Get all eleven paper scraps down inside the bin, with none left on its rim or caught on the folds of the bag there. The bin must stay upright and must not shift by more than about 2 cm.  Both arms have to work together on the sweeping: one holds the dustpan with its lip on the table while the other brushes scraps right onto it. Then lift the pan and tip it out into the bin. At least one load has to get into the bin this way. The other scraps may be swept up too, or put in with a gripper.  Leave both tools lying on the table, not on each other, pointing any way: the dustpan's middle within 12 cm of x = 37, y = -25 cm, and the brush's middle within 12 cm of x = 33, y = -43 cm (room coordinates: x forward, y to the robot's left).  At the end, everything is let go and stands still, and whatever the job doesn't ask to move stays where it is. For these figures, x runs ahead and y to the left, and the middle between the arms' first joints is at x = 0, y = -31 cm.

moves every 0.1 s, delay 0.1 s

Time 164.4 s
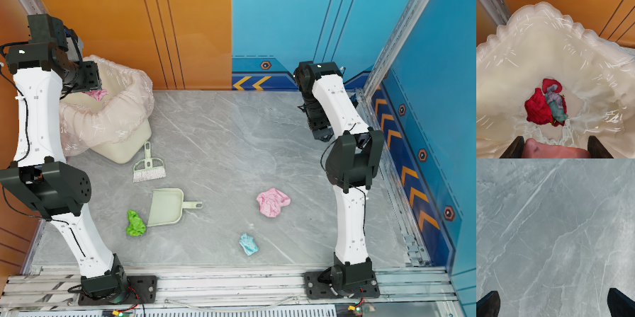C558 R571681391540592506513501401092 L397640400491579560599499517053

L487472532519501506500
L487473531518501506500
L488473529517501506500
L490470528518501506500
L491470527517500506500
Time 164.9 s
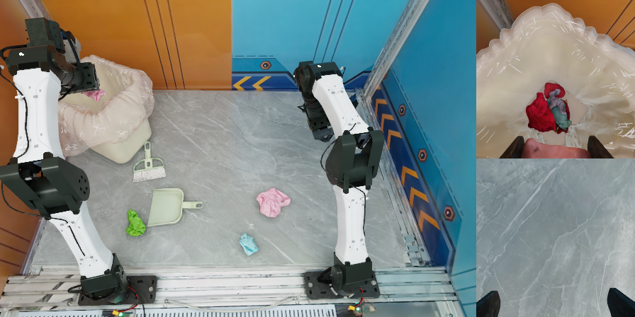C558 R571681391540592506513501401092 L394644403491579561598497518053

L492470527517500506500
L493470527517500506500
L493470526518500506500
L493468525517500506500
L493465523518500506500
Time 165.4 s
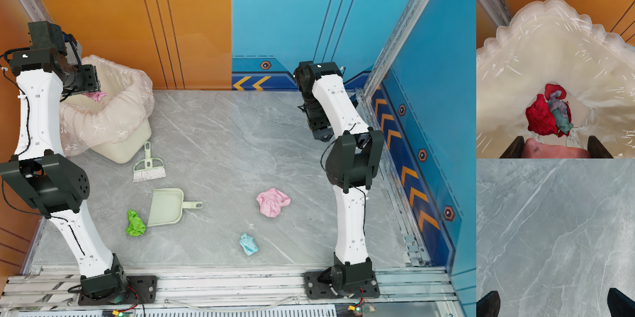C558 R571681391540592506513501401092 L393647405491579560598497518053

L494458523519500507500
L494458523519500507500
L495458522518500507500
L494458521518500507500
L495459520518500506500
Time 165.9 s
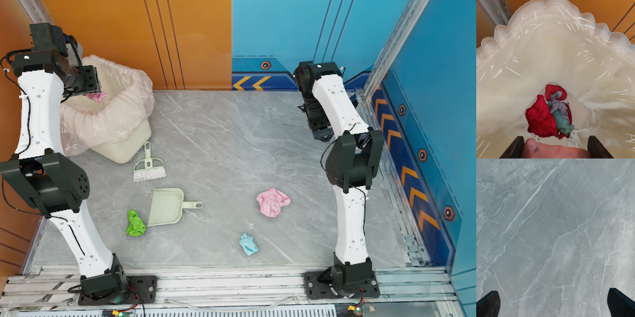C558 R571681391540592506513501401092 L393647406491579561598497518053

L495465518516500506500
L496472514512500505500
L498476509510500504500
L499481506507500502500
L500489503504500501500
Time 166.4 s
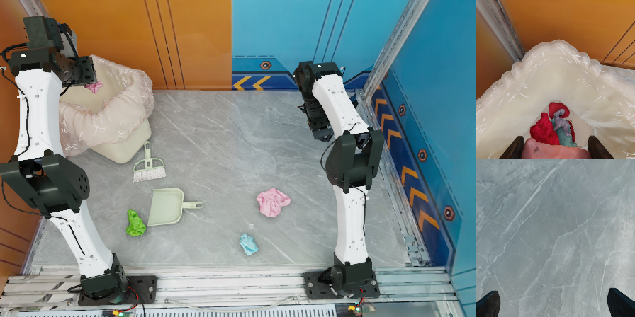C558 R571681391540592506513501401092 L391640410487571569598500518053

L500494500
L501496499
L501498498
L501499498
L501499498
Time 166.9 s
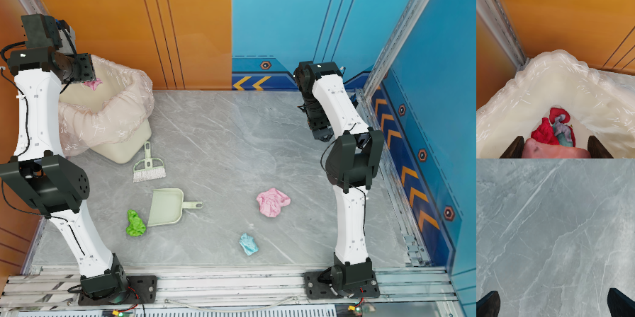C558 R571681391540592506513501401092 L391638411487569571598500518053

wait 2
L500502499
L500502499
L500502499
L501502499
L501502499
L500502499499500500540
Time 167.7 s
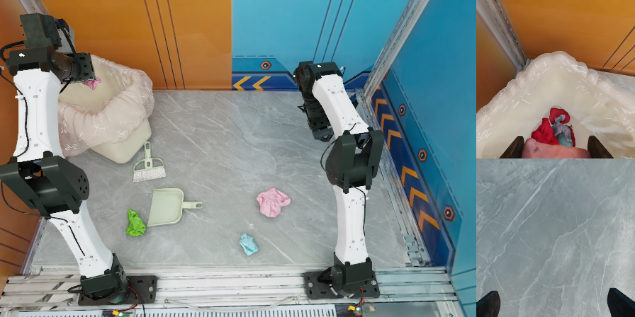C558 R571681391540592506513501401092 L391638411487568572598500518053

L500502499499500500540
L500502499499500500523
hold
hold
hold
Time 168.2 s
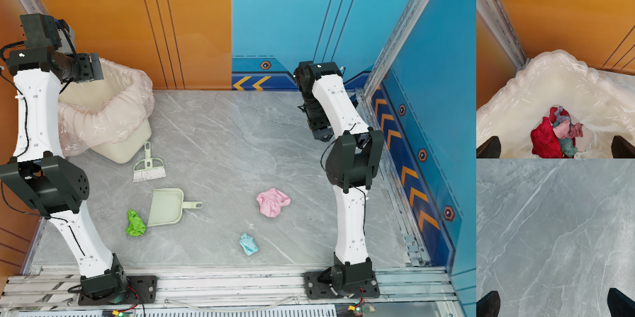C558 R571681391540592506513501401092 L391638410487569571598500518092

hold
hold
hold
hold
hold
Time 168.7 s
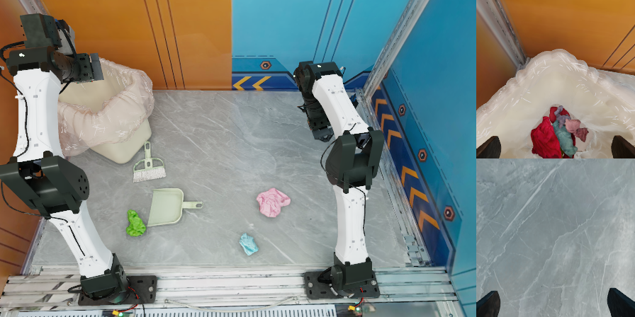C558 R571681391540592506513501401092 L391638410487569571598500518092

L505498497499503502500
L510496494498506503500
L521492488497512507500
L531487482496517509500
L538485477495521511500
L540487474494523513500
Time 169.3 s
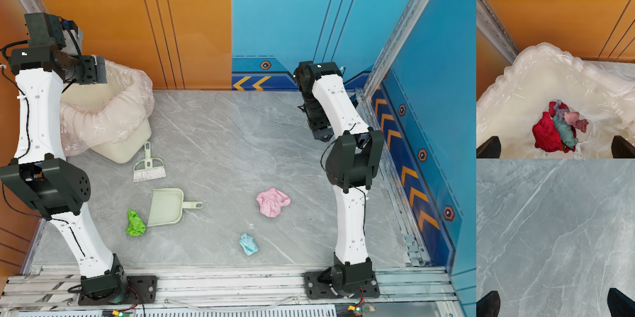C558 R571681391540592506513501401092 L396637407490571570599507507092

L540493474492524513460
L539498474491524513460
L538504475491524513460
L538507474491523514475
L536510474491523514484
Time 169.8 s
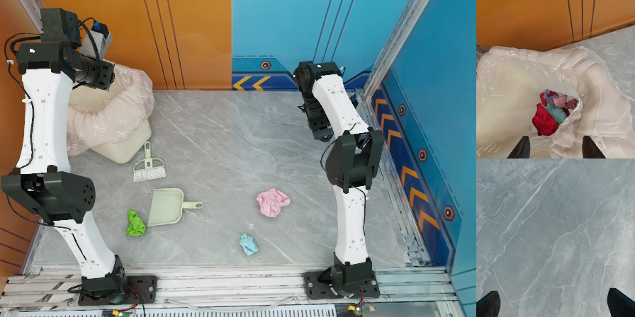C558 R571681391540592506513501401092 L410633400497575567596522480044

L535515474490523515500
L532520476489522515500
L530523477488522516500
L528525478488522516500
L527526478489521516500
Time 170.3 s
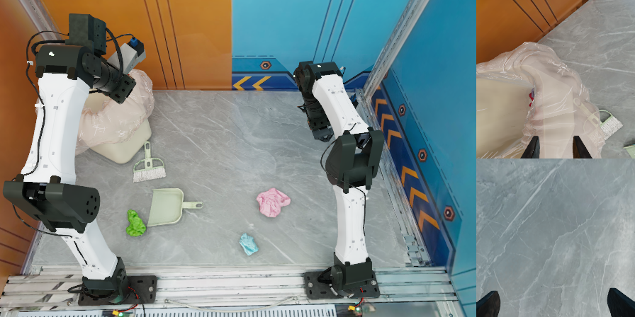C558 R571681391540592506513501401092 L427635390503581559578535448028

L525528478489521516500
L523528479489521516500
L519530482489521515500
L516534484488521515500
L511540486487521515500
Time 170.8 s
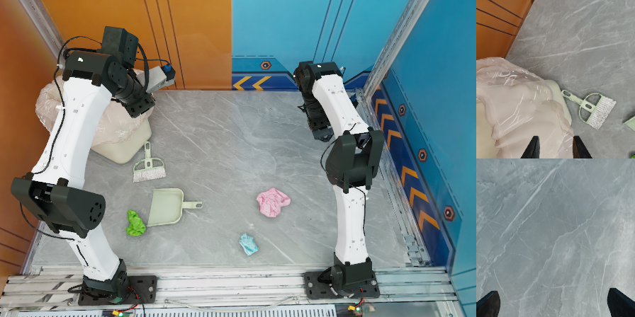C558 R571681391540592506513501401092 L438643383503587549553540425028

L507543488487521516500
L503549492487522516500
L500552495487522515500
L498554500487522515500
L498556502487522515500
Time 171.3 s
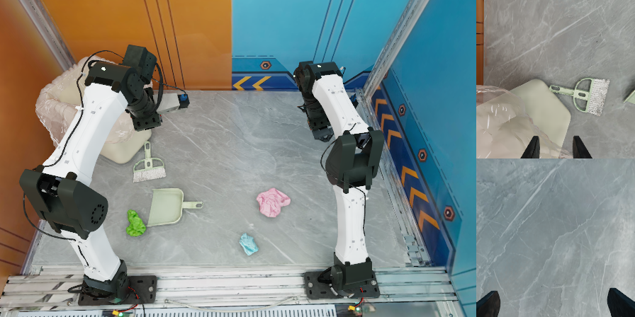C558 R571681391540592506513501401092 L441656379499593537524536410028

L497560504487522515500
L495564504485522515500
L493564504485521514500
L491562504486521514500
L487561503486520514500
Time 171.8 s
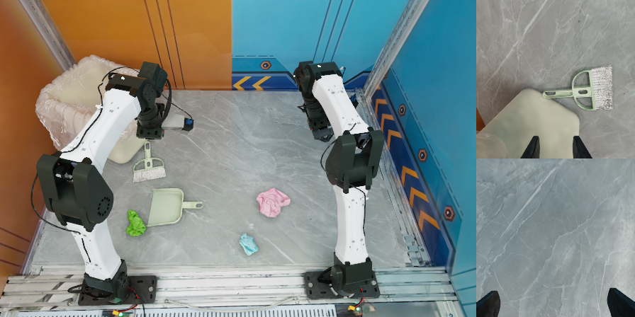C558 R571681391540592506513501401092 L439673380492596527493526404028

L485560503486520514500
L488547502488514510500
L484544501488512509500
L482540500489510508500
L481541499489509508500
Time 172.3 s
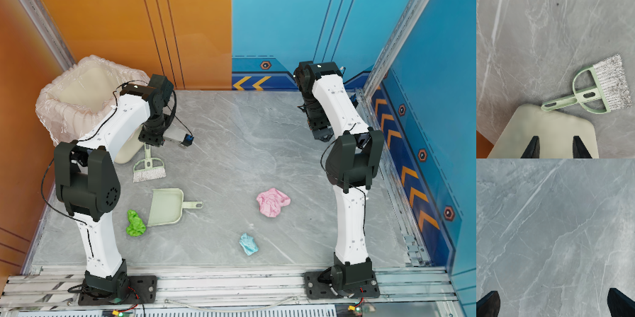C558 R571681391540592506513501401092 L436686384485597522471516406028

L482541496488508508500
L485538494488507507500
L487534493489505506500
L487531493490504505500
L487531492490503504500
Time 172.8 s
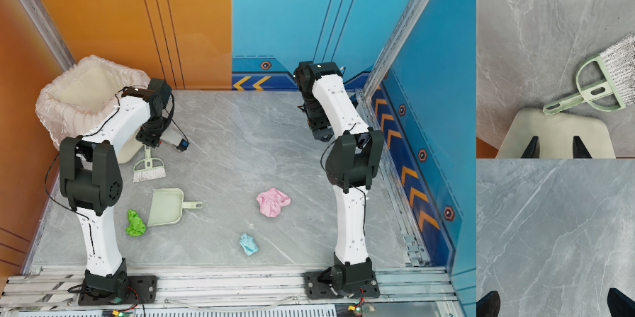C558 R571681391540592506513501401092 L433691386481596520461512409028

L487531491489502504500
L488532490489502504500
L488532490489502504500
L490529490490501503500
L491526489490500503500
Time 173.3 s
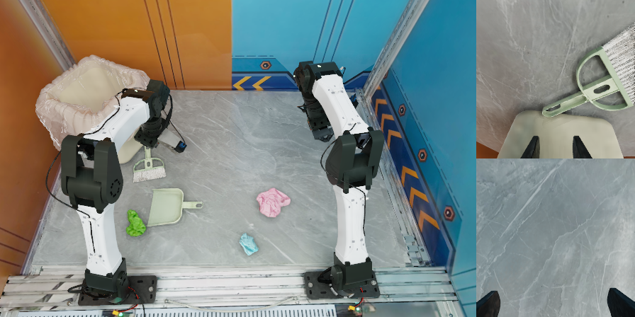C558 R571681391540592506513501401092 L430694388480596520457509410028

L493525488491499503500
L494524487491499502500
L494524487491499502500
L494524486490499502500
L495521488491499502500
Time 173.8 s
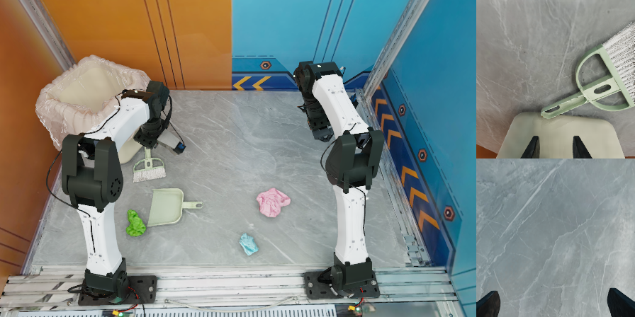C558 R571681391540592506513501401092 L429696388479596518456507411028

L496514490494499501500
L497505493496499501500
L499500496
L500497499
L500497501
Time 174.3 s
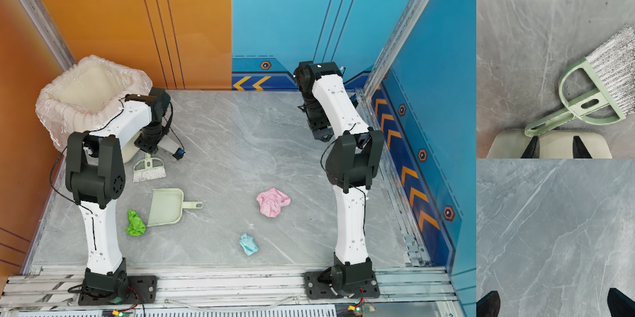C558 R571681391540592506513501401092 L428702385477597511456500410028

L501497502
L501497503
L501497503
L501498502
hold
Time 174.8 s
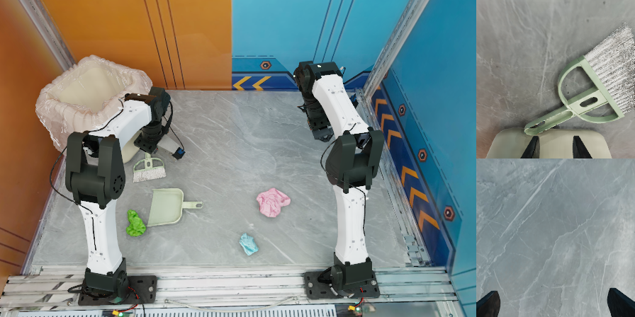C558 R571681391540592506513501401092 L428701385477597511456500410028

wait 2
L505505497
L509511493501501499500
L510518493
L509521493
L509516499503501499500
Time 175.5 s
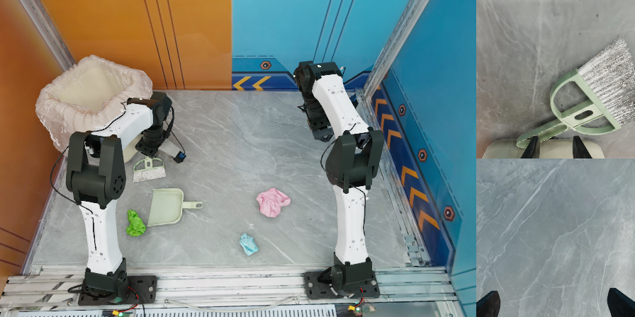C558 R571681391540592506513501401092 L429705382477597509457498410028

L507510502503501499500
L505509502503501499500
L504510501
L504513499
L504513499
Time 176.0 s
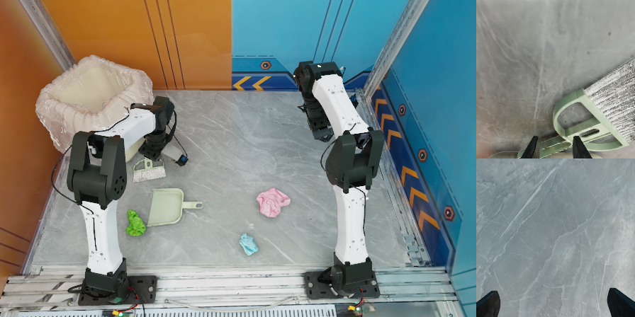C558 R571681391540592506513501401092 L430709382477597511457500410028

L504513500
L504515499
L503515498
L503512497
L503509498
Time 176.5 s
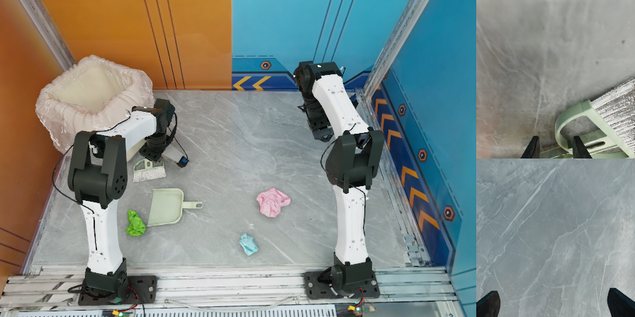C558 R571681391540592506513501401092 L430711383477597512457501410028

L503507498
L503507497
L503507497
L503506497
L502504499
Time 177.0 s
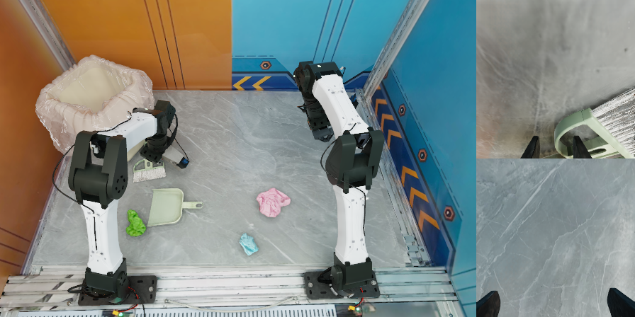C558 R571681391540592506513501401092 L430712383477597512456501410028

L501502499
hold
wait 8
L500502500500500500472
L500502500500500500472
L501502501501500499489
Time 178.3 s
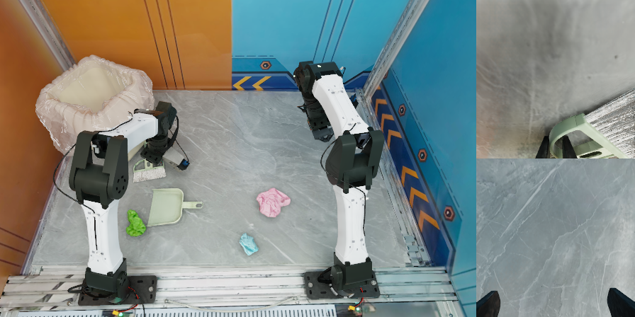C558 R571681391540592506513501401092 L430713382476596512456500410008

L502502501
L502502500
L501502500
L502502500
L502502500
L502502500
L502502500
L502502500
L502502500
L502502500
L502502500
L502502500
L502502500
L501502500
L502502500
L502502500
L505497498
L508491496
L515481492
L522471489
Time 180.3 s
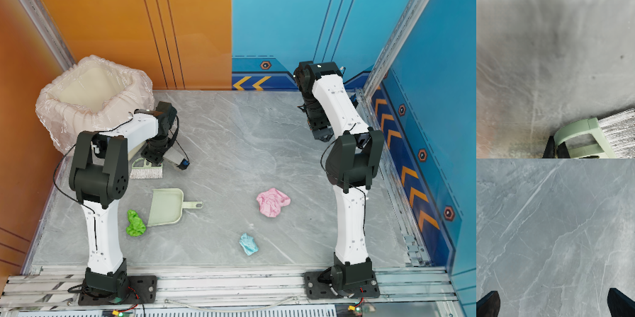C558 R571681391540592506513501401092 L430713382476596512456500410004

L530457484499503499497
L534443482500505499497
L536439485502508499497
L537444484503509499497
L534454482501509499497
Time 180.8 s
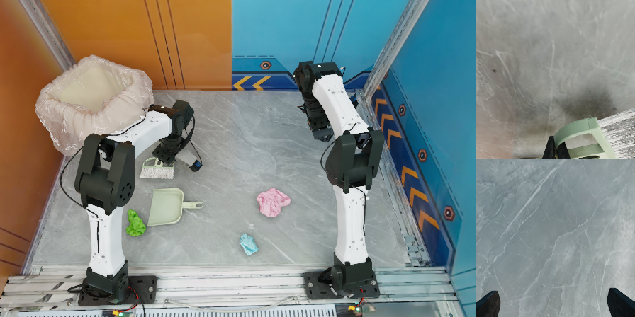C558 R571681391540592506513501401092 L444704377477597513449499414004

L534465481500510500497
L535469482500511500497
L535470484501512500497
L537471484502513499497
L538473485502513499497
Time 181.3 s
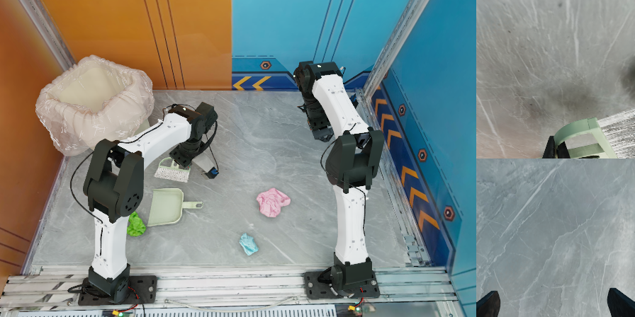C558 R571681391540592506513501401092 L460699371479597515436498423004

L536476485502513499497
L538477485502513499497
L538481485501514500497
L537483485501514500497
L537488485500515501497
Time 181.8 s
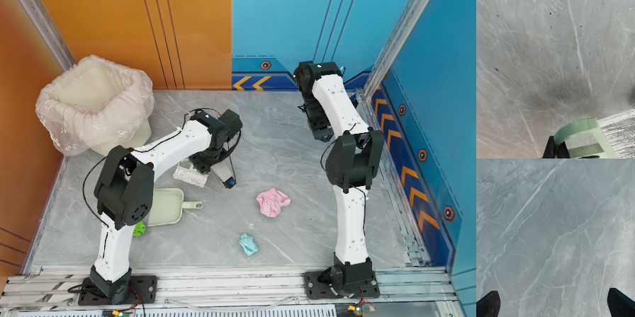C558 R571681391540592506513501401092 L475696365483597520425500433004

L536493484499515502497
L535494485499515502497
L536495485499516502497
L537495485500516501497
L536496485500515501497
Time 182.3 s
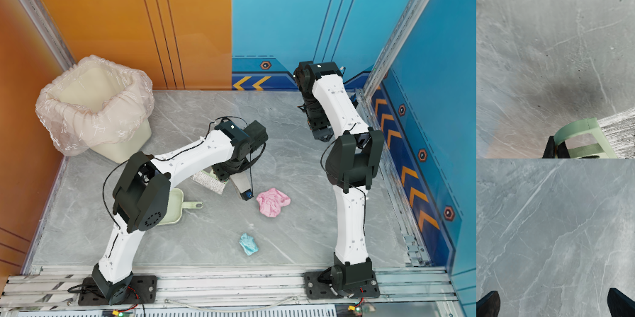C558 R571681391540592506513501401092 L493696359488596523413501450004

L534502486500515501497
L531505488500513500497
L527506491500512500497
L519500496501508499497
L516500500501507498497
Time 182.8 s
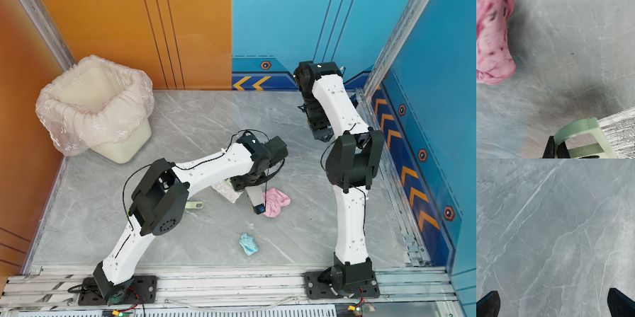C558 R571681391540592506513501401092 L505702352490597524407499464004

L513500501501506498497
L512502501501505498497
L511504500501505499497
L510502499500505499497
L506503499500504500497
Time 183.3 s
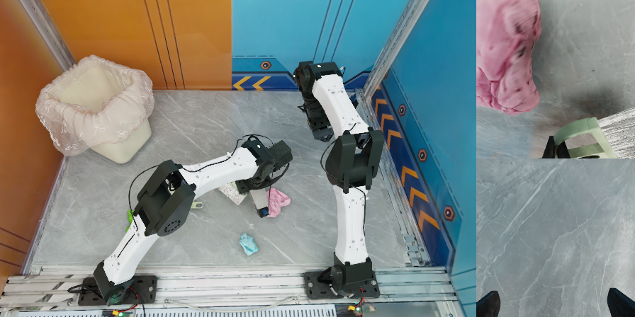C558 R571681391540592506513501401092 L509705352492597525405501468004

L503503500500503500497
L502504500
L501505499
L501502500
hold
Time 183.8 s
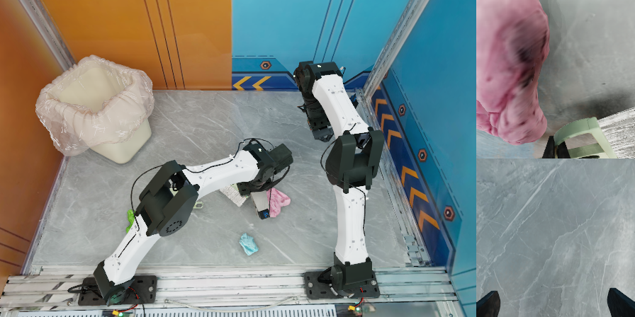C558 R571681391540592506513501401092 L510708352493597525405502469004

L501497500
L501496499
L500496499
L500496499
L500496499
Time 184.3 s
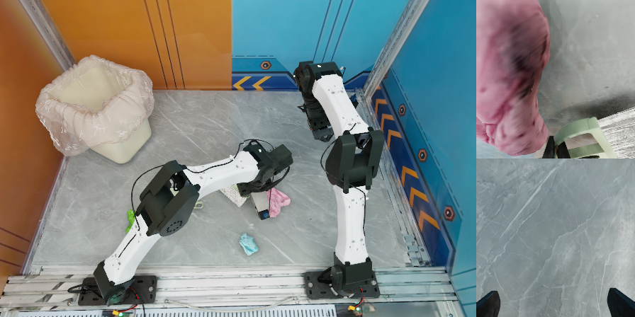C558 R571681391540592506513501401092 L511709352494596526405502470004

L500496499
L500496500
L501496500
L501496501
L501497501
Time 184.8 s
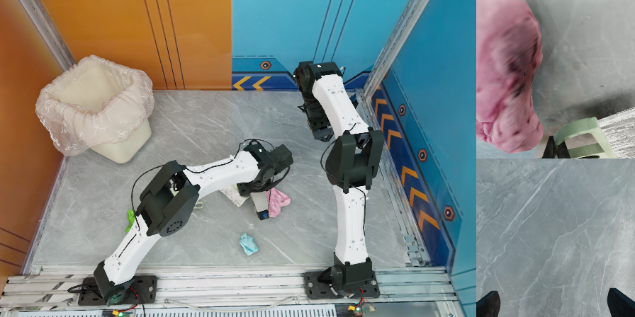C558 R571681391540592506513501401092 L510708352493597525404501471004

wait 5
L500504500
L500509500
L500511501
L500514500
R495500499500497500467 L499515500
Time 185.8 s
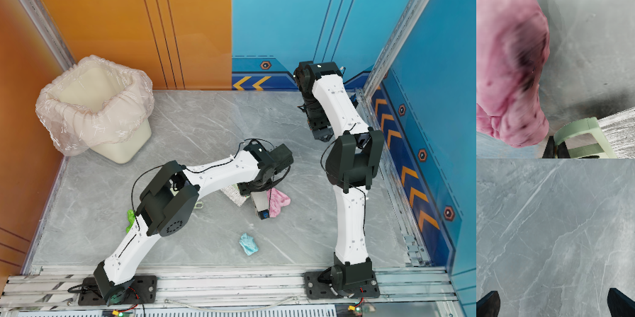C558 R571681391540592506513501401092 L511708352494596526404502471004

R490500497500493500467 L499516500
R481501495499487500482 L499514500
R474496494501480500500 L498512499
R467491495503476501500 L498511499499500501524
R466489495504474502500 L498509499499500501524
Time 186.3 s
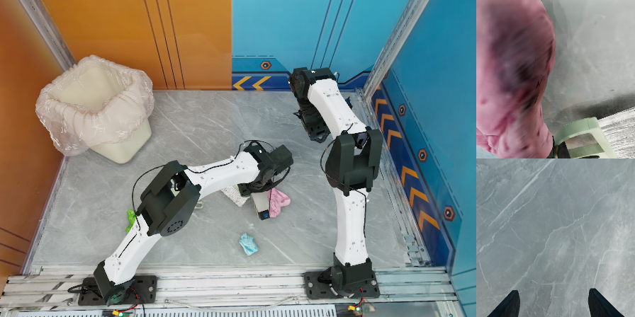C558 R567684388540592506524496403059 L511710353494596526404502471007

R466490497504473502500 L498509499499500501518
R467494497503473502500 L497508499
R465496497503473503500 L497497499
R465497496503473503500 L497487499
R467496496503474503500 L492473497499498501500
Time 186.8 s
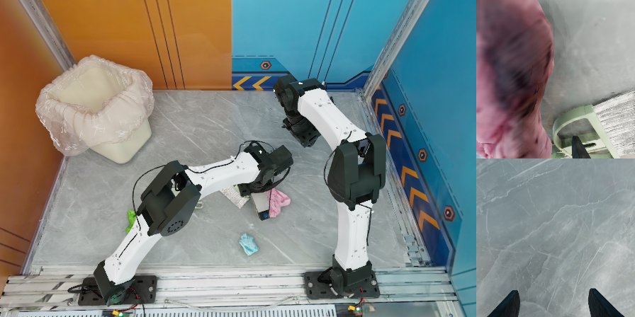C558 R555683383536592518553496416059 L511710352494596526404502471027

R469495497504476503500 L488460497499496500500
R472494499504479504500 L485456496499495499500
R473495499504480504500 L475456492499492497500
R473495498503481504500 L465458491499488496500
R473496497503481503500 L458464491498486496500
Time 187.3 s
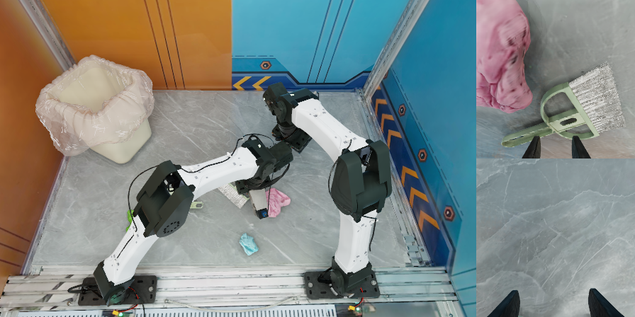C558 R546684379529592526574496432059 L507702350492597523405499469027

R472496497503481503500 L454474491497484496540
R472496496503480503500 L454482489497484496540
R473495496503481504500 L456487488497485496540
R473495496503481504500 L459487489498485495527
R472495496503480504500 L461486491499484494517
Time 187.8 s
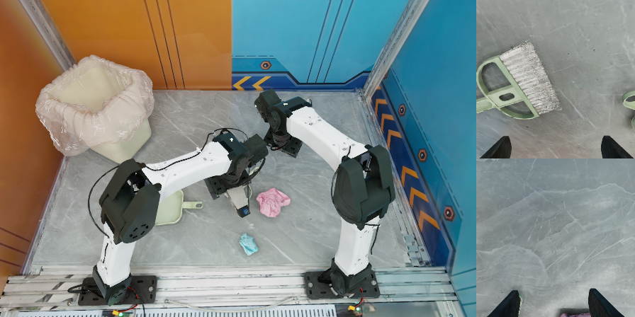C558 R538684376522593530586495450059 L489695345489598516411498454081

R472495496503481504500 L462488492500484494505
R472496495503480504500 L461489491500484494500
R471496495504480504500 L460491490500484493500
R472495495504481505500 L462492490500485494500
R471495495504480505500 L461492491500485494500
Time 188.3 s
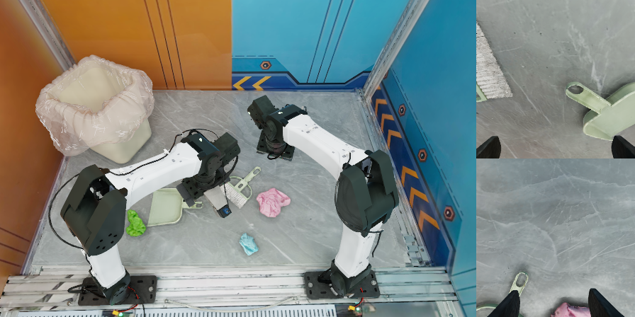C558 R531685372515593534595496470059 L472693341490599511421499439092

R470494496504480505500 L462493490500485494500
R471495496504481505500 L462495489499486494500
R470495495504480505500 L461495488499485495500
R470495494503480505500 L461496488499485495500
R471494494503480505500 L462497487499486495500
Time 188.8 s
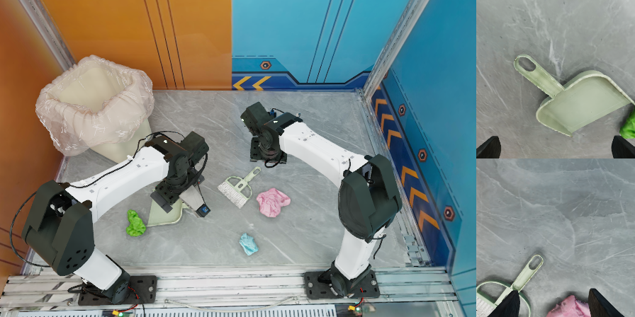C558 R523686368506593536600497491059 L456692337492599508433500426092

R469494495504480505500 L460499486499486495500
R470494494504480505500 L460500485498487495500
R470494494504480505500 L462501485498488496500
R470494493504480506500 L462504484498489496500
R469494493504480506500 L462507482498489496500
